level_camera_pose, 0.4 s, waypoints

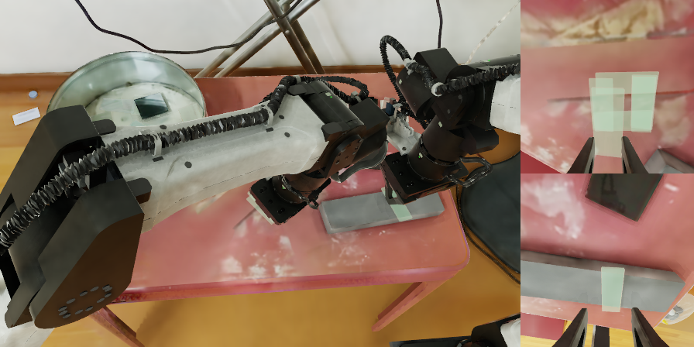R 246 519 258, 0 100 -1, 94 0 34, 42. L 47 534 246, -14 98 14, 75 1 66, 25. Camera 582, 3 87 49, 100 -3 0
R562630314500600499594500534042 L512634311486598514575501566025

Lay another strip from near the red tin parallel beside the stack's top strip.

R562630315500600499594500535042 L511633312485598515575502566019
